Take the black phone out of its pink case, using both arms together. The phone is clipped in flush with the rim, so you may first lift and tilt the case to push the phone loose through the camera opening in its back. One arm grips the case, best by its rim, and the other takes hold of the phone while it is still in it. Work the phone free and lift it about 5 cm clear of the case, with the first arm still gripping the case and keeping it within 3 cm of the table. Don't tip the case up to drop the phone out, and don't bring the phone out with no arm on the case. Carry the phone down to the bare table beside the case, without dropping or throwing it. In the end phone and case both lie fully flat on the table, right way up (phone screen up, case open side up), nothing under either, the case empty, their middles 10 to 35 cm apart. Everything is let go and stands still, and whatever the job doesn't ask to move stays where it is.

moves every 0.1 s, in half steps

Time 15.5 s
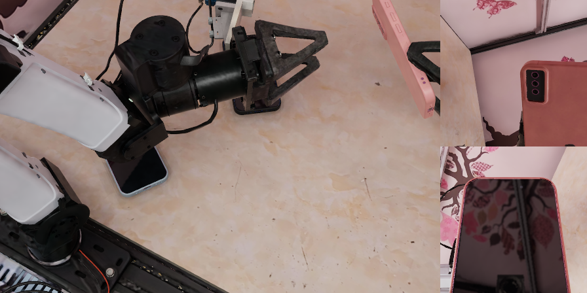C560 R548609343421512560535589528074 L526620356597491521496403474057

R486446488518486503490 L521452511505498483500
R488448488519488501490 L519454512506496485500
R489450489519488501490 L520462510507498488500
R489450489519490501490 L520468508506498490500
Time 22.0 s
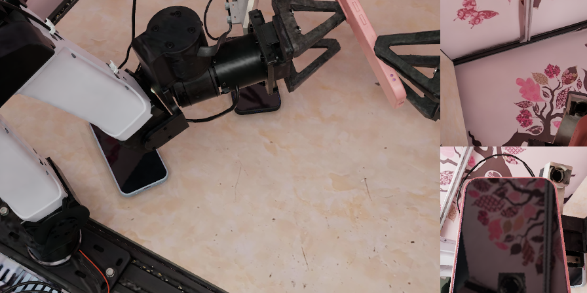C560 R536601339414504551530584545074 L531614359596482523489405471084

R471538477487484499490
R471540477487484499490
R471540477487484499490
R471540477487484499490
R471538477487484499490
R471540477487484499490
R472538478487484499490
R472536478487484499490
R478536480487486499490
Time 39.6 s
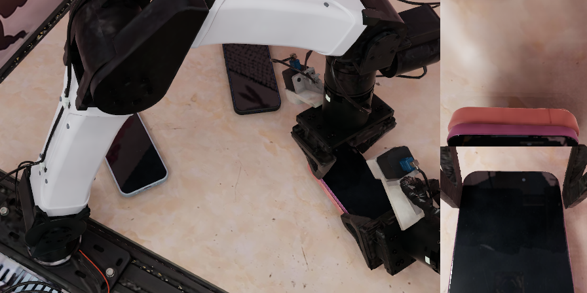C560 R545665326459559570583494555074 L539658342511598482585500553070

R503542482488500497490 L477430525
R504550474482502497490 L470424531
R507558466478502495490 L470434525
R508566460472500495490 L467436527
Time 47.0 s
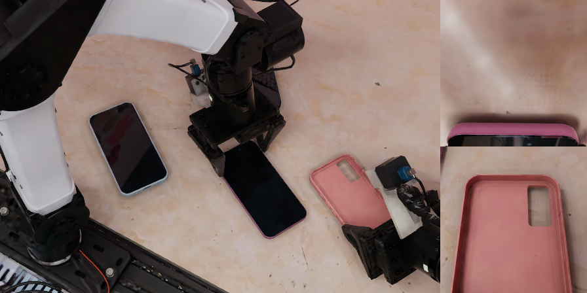C560 R547671323461564566584496554074 L506668347514597478585499552070

L492514503
L492512503
L492512503
L492512503
L492512503
L491512505
L491512505
L497506503501500503490
R500500500 L500500500500500500490
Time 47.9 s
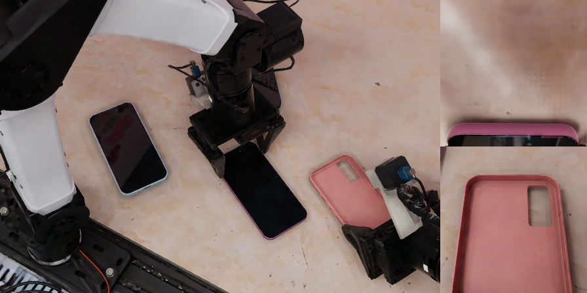C560 R547671323461564566584496554074 L506668347515596478585499552070

R500500500500500500520 L500500500500500500524
R500500500500500500520 L500500500500500500524
R500500500500500500518 L500500500500500500521
R501492507
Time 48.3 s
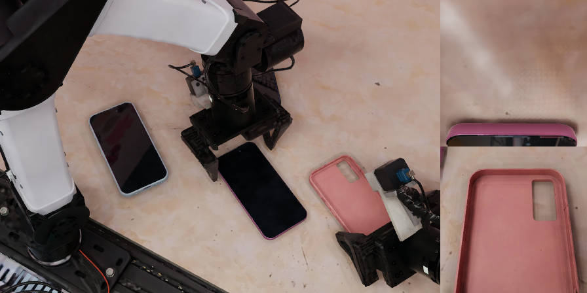C560 R546671322460565565584498554092 L506668347515596478585499552092

R501492507
R501492507
R503470508 L498476499
R503448508 L498452499
R502426510507502499500 L500424500
R500414515507502499500 L503400503
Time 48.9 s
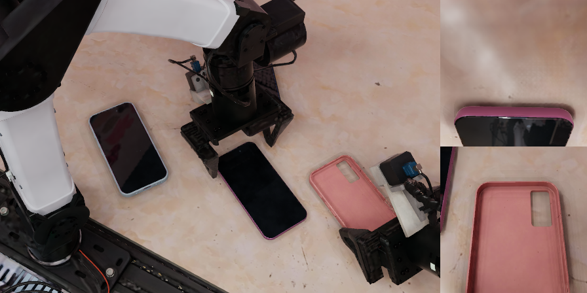C560 R546664322460564565584498554092 L507664347514596477585500552092

R503414508 L500386500
R507418499 L492384494
R509430495 L484416491
R510444496 L482450491
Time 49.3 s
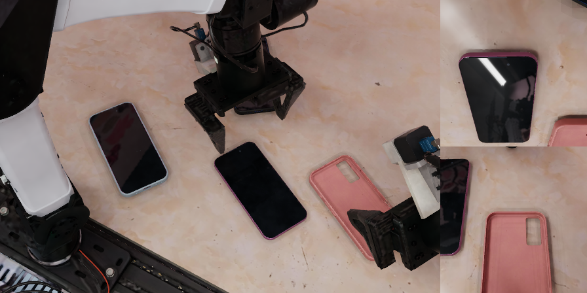C560 R546651322460563566584497554092 L508650348516596479585497552092

R508460497 L480474490
R507466499 L488482493
R505466504 L493482497
R504462510507500499500 L496482498
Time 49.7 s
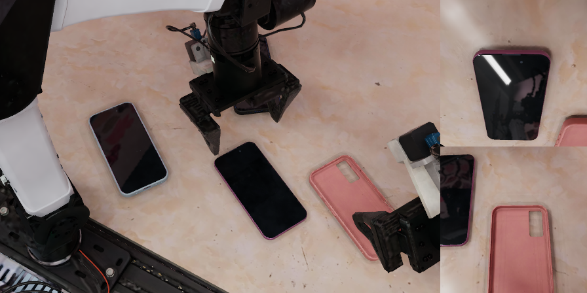C560 R547649319460567563584499554092 L507649347514596477585500552092

R504462512510500498500 L496482500
R505466515512500498500 L496482500
R502470516512500498500 L497482501
R503478519513500499500 L498482499
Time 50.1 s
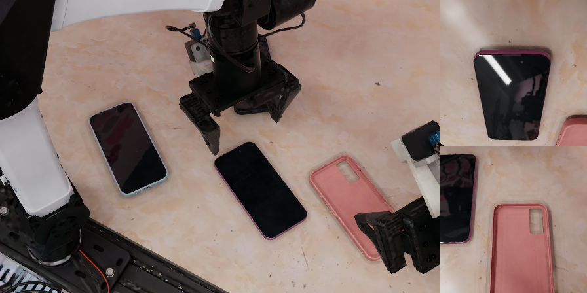C560 R547648319460567562584500554092 L507649347514596477585500552092

R502484520513500499500 L498482499
R502488520513500499500 L497482501
R501488520513500499500 L498482499
R501488520513500499500 L498482499
R501490520512500498500 L498482499
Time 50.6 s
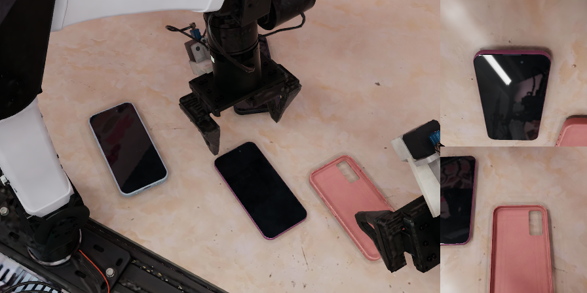C560 R547647319460567563584499554092 L507649347514596477585500552092

R501490518512500498500 L497482501
R501490518512500498500 L498482499
R501490518512500498500 L497482501
R501490518512500498500 L499482502
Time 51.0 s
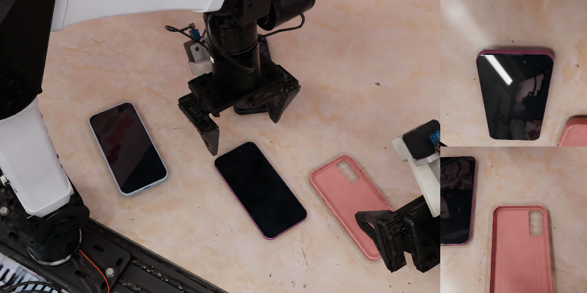C560 R547647319460567563584499554092 L506649347513596477585501552092

R501490518512500498500 L501482503
R501490518512500498500 L501482503
R502492516510500498500 L501482503
R502496510508500497500 L501482503
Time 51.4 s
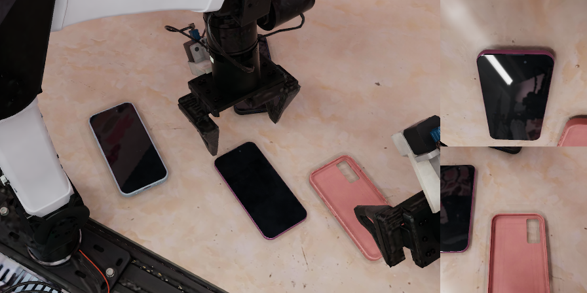C560 R547646321460564565584498554092 L506649347513596477585501552092

R504500506 L501482503
R505502504 L501484503
R504502502 L499490502
R504504502
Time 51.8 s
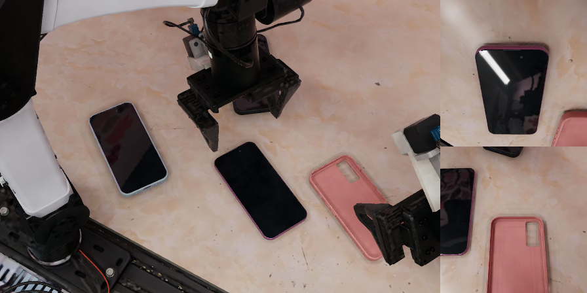C560 R547646321459563566584498554092 L506647347515596478585499552092

R504504502
R506504502
R506504502
R504504502
R504504502
R504504502
R504504502
R504504502
R504504500
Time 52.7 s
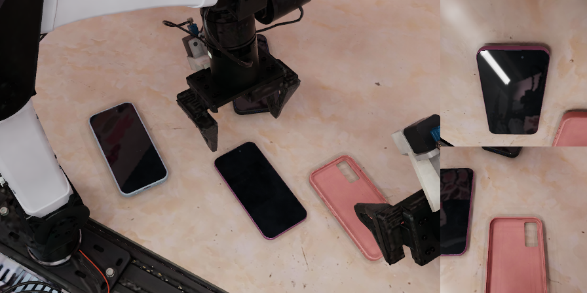C560 R547646321460563566584497554093 L506647347515596478585499552092

R504504500
hold
hold
hold
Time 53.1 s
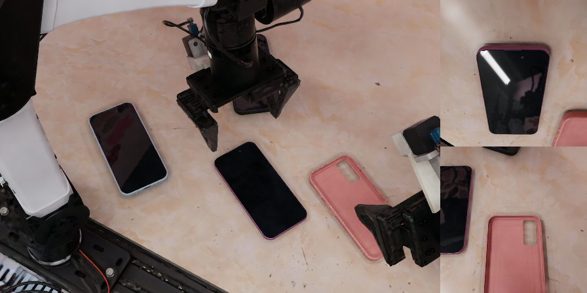C560 R547646321461564566584496554093 L506647347515596478585499552092

hold
hold
hold
hold
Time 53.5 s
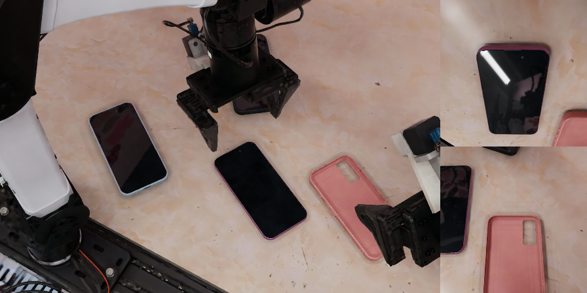C560 R547646321461564566584496554093 L506647347515596478585499552092

done
